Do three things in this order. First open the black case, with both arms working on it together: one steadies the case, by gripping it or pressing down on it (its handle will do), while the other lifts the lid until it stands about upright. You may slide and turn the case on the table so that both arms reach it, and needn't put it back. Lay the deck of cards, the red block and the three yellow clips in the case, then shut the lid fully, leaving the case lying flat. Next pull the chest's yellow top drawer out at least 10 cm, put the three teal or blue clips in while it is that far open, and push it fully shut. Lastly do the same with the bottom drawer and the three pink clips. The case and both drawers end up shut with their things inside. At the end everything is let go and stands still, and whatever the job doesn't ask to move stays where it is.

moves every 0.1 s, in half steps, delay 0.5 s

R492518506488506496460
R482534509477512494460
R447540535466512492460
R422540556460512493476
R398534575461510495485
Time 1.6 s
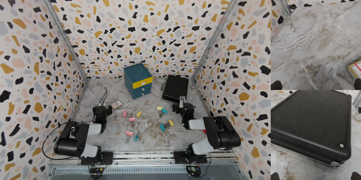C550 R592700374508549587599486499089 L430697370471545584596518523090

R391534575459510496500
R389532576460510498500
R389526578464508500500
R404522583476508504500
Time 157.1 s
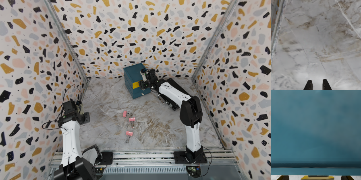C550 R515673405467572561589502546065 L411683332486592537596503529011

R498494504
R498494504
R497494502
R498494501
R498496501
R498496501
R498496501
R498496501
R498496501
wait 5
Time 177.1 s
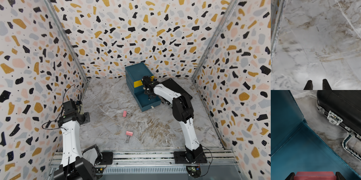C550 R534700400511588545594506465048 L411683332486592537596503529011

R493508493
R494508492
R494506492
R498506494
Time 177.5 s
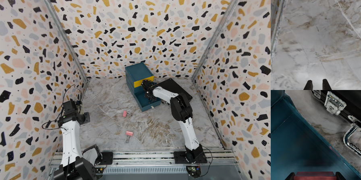C550 R536710397513590541594502466048 L411683332486592537596503529011

R501502497
hold
hold
hold
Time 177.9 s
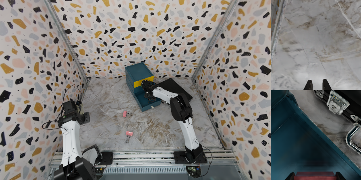C550 R535710397513590541594502467048 L411683332486592537596503529011

R506502494496502498518
R508504490495502496518
R512482482491502494514
R517458475487500492500
R504414481491496497500
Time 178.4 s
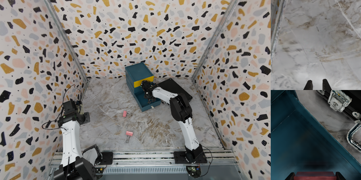C550 R535710397513590541594502467048 L411683332486592537596503529011

R489374491497492502500
R451348487505468511500
R420336474511446517500
R384340448515416519500
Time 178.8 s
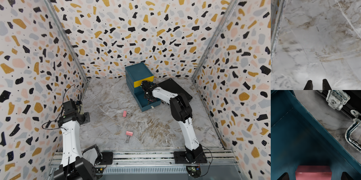C550 R535711395514591539594499467065 L411683332486592537596503529011

R357342436519396521500
R353382427520382520500
R358424424520378516500
R372482419517376511500
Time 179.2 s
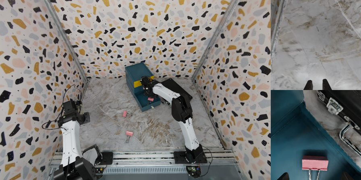C550 R533698394511592537597499474065 L411683332486592537596503529011

R378510420516376509500
R387536416514376510500
R390544414515376512500
R396558420514382510500
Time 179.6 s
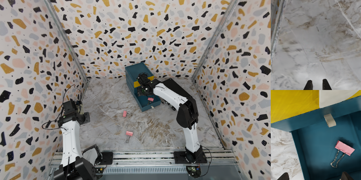C550 R513680384483590541597508523065 L411683332486592537596503529011

R404578424512386507500
R427580445508410502500
R451566463509434499500
R468522485509460503500
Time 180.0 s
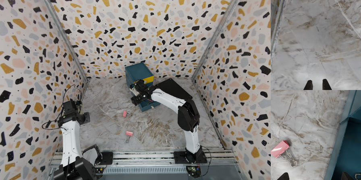C550 R499688371464590524568508573065 L411683332486592537596503529011

R473484499508476509500
R477470505508488512500
R477472505505492511500
R482478502502494511500
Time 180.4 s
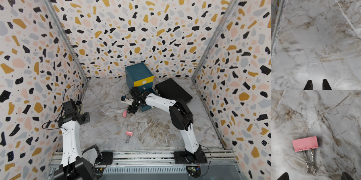C550 R489703360458591505524506597065 L411683332486592537596503529011

R484478501501496509500
R485478503501498509500
R488482503502498506500
R492488503
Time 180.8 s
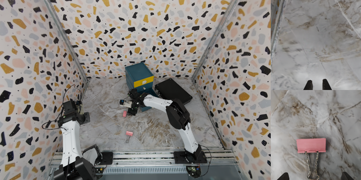C550 R487707359459591502512503599065 L411683332486592537596503529011

R498494501
R500498500
hold
hold
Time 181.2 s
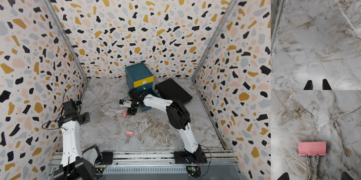C550 R486706360457590502510503599065 L411683332486592537596503529011

R485512503501502502510
R467526505505502504510
R455552504504502502505
R448578501
R464580500497504495500
R481568501496506493500
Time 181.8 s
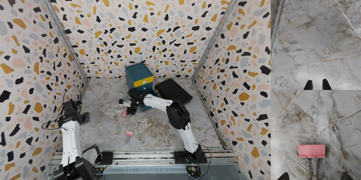C550 R485704360455589502509503600067 L411683332486592537596503529011

R493536507499506496500
R498514511502506499500
R499508513502506499500
R503510512501506497500
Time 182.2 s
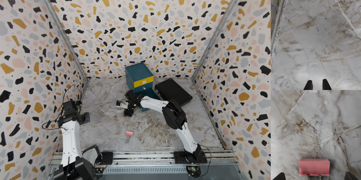C550 R478710359453588502507502600074 L411683332486592537596503529011

R504510509501506497500
R504514507499506496500
R506516506499506496500
R505514504
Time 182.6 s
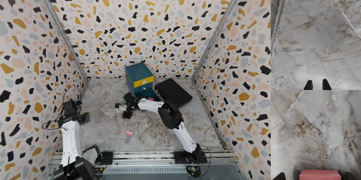C550 R476716358454589500507504600074 L411683332486592537596503529011

R505508504
R501502502
hold
hold
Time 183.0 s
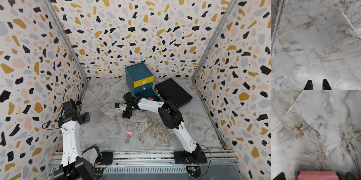C550 R476716358454589501508503600074 L411683332486592537596503529011

hold
R500500500500498500460
R500500500500500500460
R499500498500498500477
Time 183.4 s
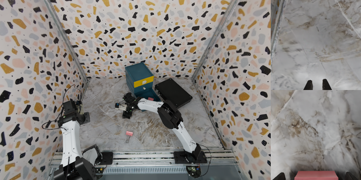C550 R476717359455589501510503599074 L411683332486592537596503529011

R499500498500498500485
R500500500500500500485
R500500500500500500485
R504502495499500498490
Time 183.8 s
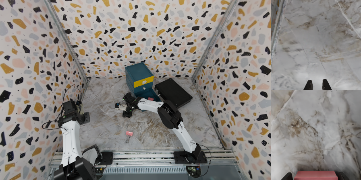C550 R476717359455589502510503599052 L411683332486592537596503529011

R507506493497500495490
R519490485493500490490
R532474479489502483490
R544430480487506477490
R551388483488510474490
R574362511490514478490
R600354535492518481490
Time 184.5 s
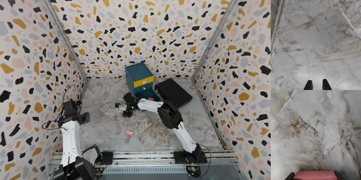C550 R476717359455589502510503599049 L411683332486592537596503529011

R630370562496520483490
R647388585500522486490
R650424595504520488490
R642452598508516490490
